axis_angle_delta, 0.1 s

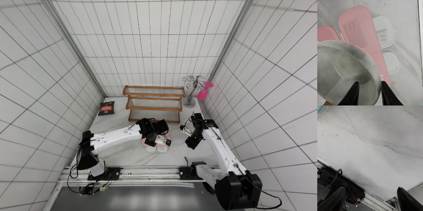R 170 -296 135, 0 -1 -100, 70 -71 1, 81. L 181 -29 154, 17 -8 -98, -92 33 -19, 34. Camera -55 -59 791, 65 0 -76, 0 -100 0

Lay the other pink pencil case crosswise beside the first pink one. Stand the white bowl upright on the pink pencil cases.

right position: 0.0 0.0 0.0; gripper: 8.0
left position: -0.5 4.0 2.6; rotation: 0.19 0.24 0.95 7.9; gripper: 3.5
